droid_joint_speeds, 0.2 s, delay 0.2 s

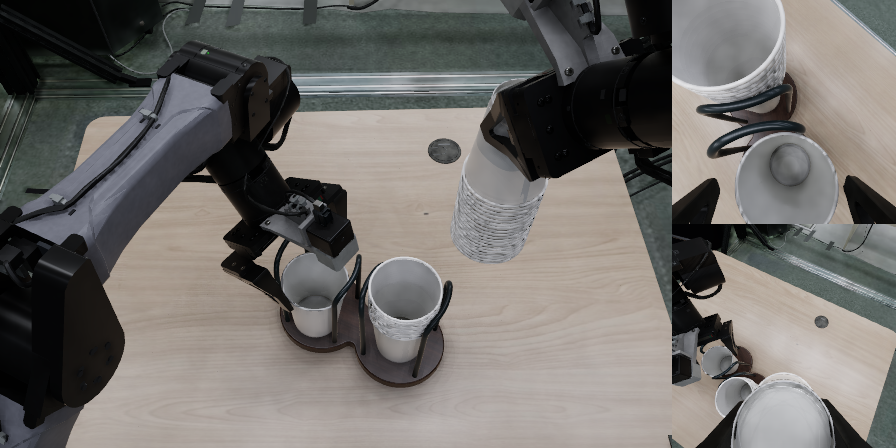R joints 23 90 110 -65 -4 -5, 364 -138 340, 60 35 -72, 50 -87 0, 51. L joints -25 135 130 -92 35 108, 349 42 119, -35 -46 -82, -76 65 -4, 91. Camera 5 -3 718, 56 3 -83, 1 -100 -3

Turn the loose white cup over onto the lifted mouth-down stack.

[0.00, 0.00, 0.00, 0.00, 0.00, 0.00, 0.49, 0.01, 0.01, 0.02, -0.02, 0.01, 0.01, 0.00]
